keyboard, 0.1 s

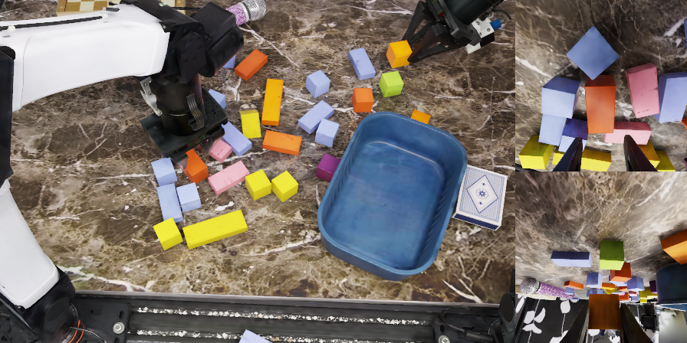R 247 611 581, -57 82 -9, 23 5 -97, 29. L -100 639 399, 0 100 0, 81 0 59, 37. Camera 702, 0 87 50, 100 0 0

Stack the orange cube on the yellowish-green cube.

R> r1 x12 L> x1
